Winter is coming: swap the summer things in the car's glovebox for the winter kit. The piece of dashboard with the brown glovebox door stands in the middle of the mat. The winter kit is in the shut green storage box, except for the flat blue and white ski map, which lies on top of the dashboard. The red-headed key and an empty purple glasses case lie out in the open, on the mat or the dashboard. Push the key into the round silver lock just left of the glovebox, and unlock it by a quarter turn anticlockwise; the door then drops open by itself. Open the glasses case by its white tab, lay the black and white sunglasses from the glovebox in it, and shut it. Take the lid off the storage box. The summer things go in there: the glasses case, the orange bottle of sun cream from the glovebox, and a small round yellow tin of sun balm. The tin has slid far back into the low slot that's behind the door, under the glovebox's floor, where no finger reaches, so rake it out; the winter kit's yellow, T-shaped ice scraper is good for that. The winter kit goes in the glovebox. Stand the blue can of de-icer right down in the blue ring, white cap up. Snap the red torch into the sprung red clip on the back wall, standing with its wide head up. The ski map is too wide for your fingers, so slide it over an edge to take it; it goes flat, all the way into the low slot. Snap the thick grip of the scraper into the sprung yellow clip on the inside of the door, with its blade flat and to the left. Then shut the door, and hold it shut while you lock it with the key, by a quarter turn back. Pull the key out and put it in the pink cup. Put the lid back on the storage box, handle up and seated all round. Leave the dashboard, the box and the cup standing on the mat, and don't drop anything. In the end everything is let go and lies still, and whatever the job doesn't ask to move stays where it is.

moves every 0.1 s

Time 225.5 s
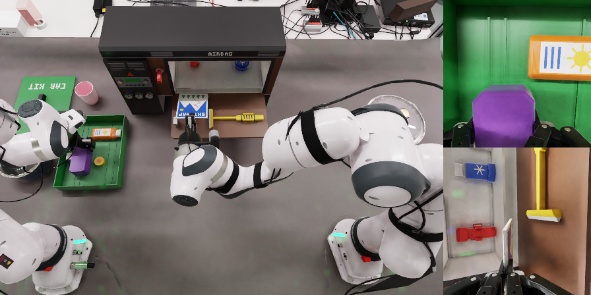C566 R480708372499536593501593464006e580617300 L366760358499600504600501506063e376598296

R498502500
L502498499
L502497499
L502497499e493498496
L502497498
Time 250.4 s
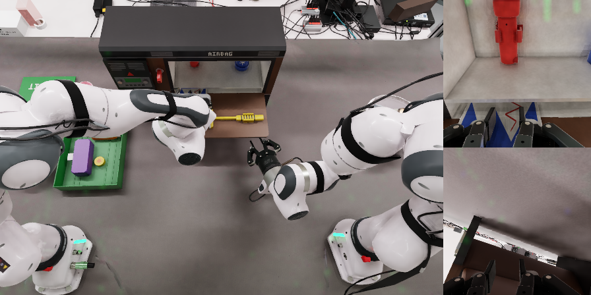C566 R541740363474538589414532461034e600603298 L483721403500538592600499500033e406613305

L498484444498498501500
L494487455498497501500
L493491461498497501500
L492495466498497501500
L492497468499497502500
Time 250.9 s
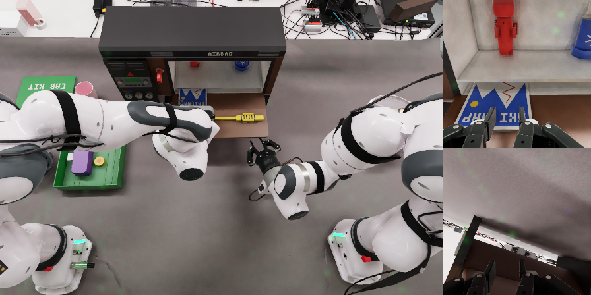C566 R541740363474538589414532461034e600603298 L485719390501541591600499500033e405609299

L492496475499497502500
L492500482
L492502488
L492504491
L492506492
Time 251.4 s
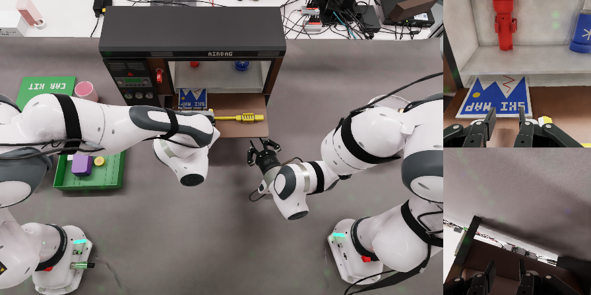C566 R541740363474538589414532461034e600603298 L485720386500541591600500500033e405608298

L493509493
L494508493
L495510494
L495511494
L496510495
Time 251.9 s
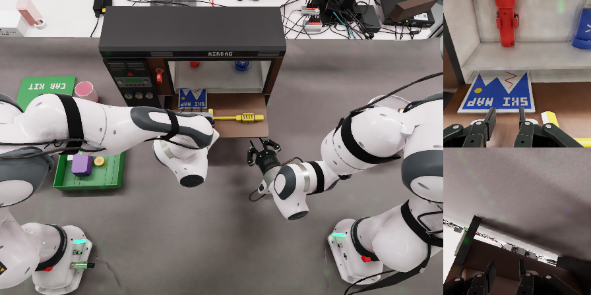C566 R541740363474538589414532461034e600603298 L484722386500542591600500500033e406609298

L497508495
L498505496
L498504496
L498504496
L498504496
L498504496
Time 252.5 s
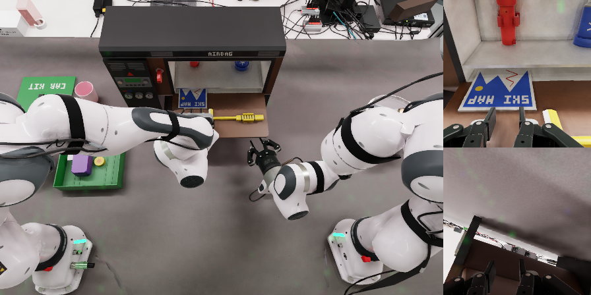C566 R541740363474538589414532461034e600603298 L484723386499541591600500501033e406609298

L498504496
L498504496
L498504497
L498504497
L498504498
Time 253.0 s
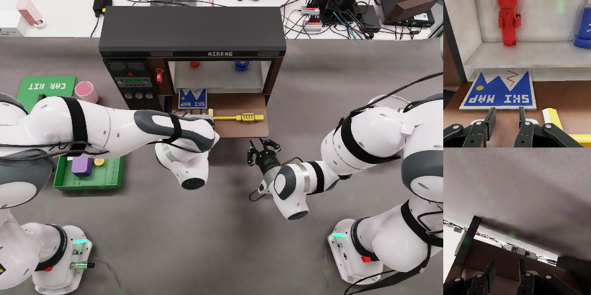C566 R541740363474538589414532461034e600603298 L484723385498540592600501502033e407609298

L498504498
L498504498
L499504501
L500505504
L500505507
L500505510
L501505513
L501505516
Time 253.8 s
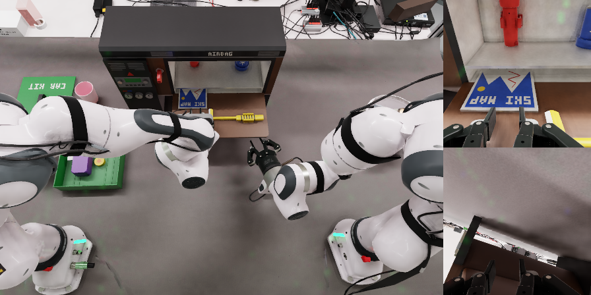C566 R541740363474538589414532461034e600603298 L483723386497540592600500503033e407610298

L502505517
L503505517
L504505517
L504505517
L505505518
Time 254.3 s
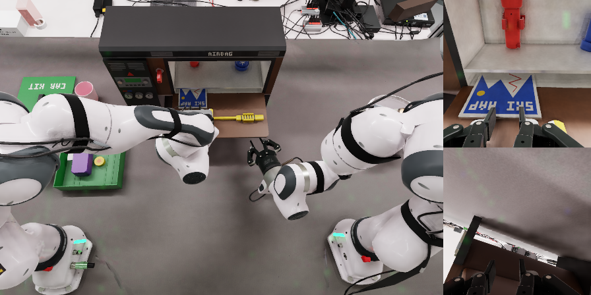C566 R541740363474538589414532461034e600603298 L482723389496540592600500504033e408610299

L504505519499503501500
L505505519499503501500
L505505520499503501500
L505505520499504501500
L505505521499504501500
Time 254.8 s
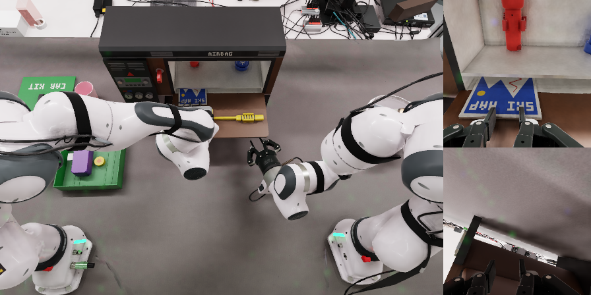C566 R541740363474538589414532461034e600603298 L482723393496540592600499505033e408611300

L505505521499504501500
L505505521499504501500
L506505521499504502500
L506505521499504502500
L505505521499504502500
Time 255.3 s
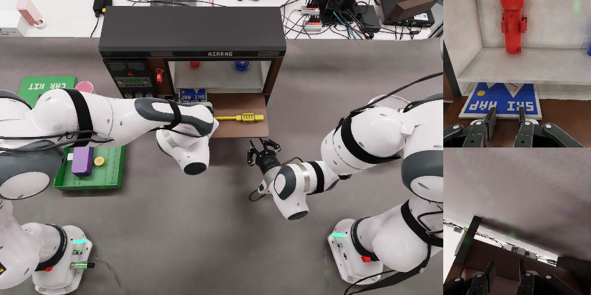C566 R541740363474538589414532461034e600603298 L482723397495540592600499505033e408612302

L505505521499504501500
L505505521499504501500
L505505521499504501500
L505505521500504502500
L505505521500504502500
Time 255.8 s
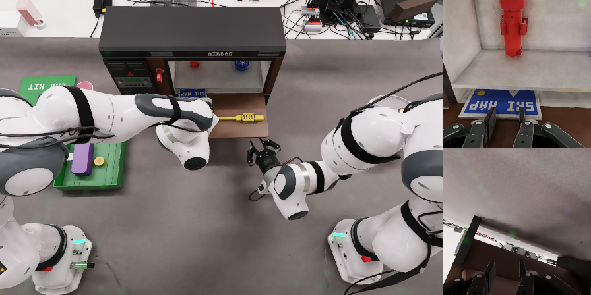C566 R541740363474538589414532461034e600603298 L482723401495540592600499506033e408613303

L505505521500504502500
L505505521500504502500
L505505521500504502500
L504505522500504501500
L504505522501504501500
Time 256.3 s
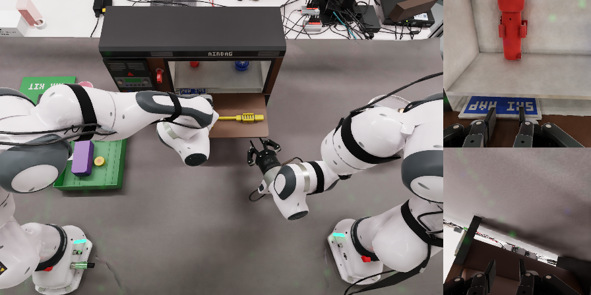C566 R541740363474538589414532461034e600603298 L482723404495539592600499506033e409615304

L504505521501504501500
L504505521501504501500
L504504520501504501500
L504504518501504501500
L503504518501504501500
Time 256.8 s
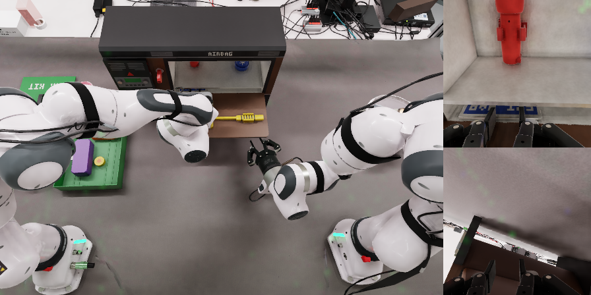C566 R541740363474538589414532461034e600603298 L482723409495537593600500505033e409616306

L503504518501504501500
L503504517501503500500
L504504515500503500500
L504504513500503500500
L504504511500503500500
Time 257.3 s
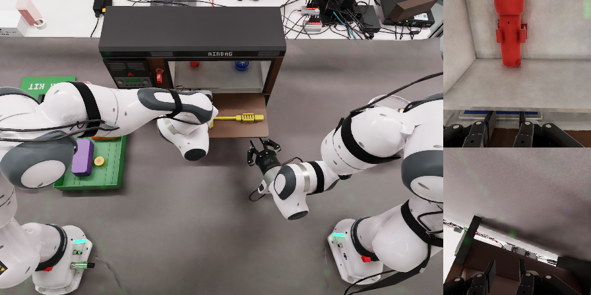C566 R541740363474538589414532461034e600603298 L482723410495536593600500505033e410617307

L504504510500503500500
L504504510500503500500
L504504510500503500500
L504504510500503500500
L504504510500503500500
L502501503500503500500
L501497496500503500500
L500493487499503500500
L499489478499503500500
L499483466499503500500
L498476458499503500500
L493462457501502500500
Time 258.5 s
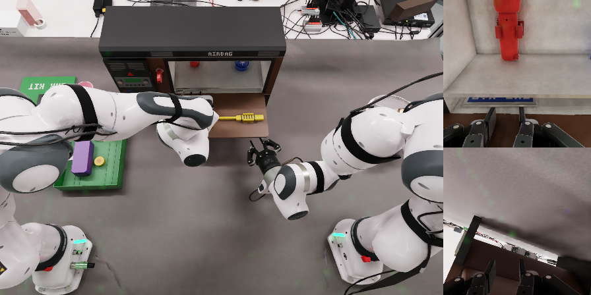C566 R541740363474538589414532461034e600603298 L483723403497538593600500503033e408614303

L489448460504502500500
L481437464508501501500
L474432465510501501500
L465440466512501502500
L459448468514502503500
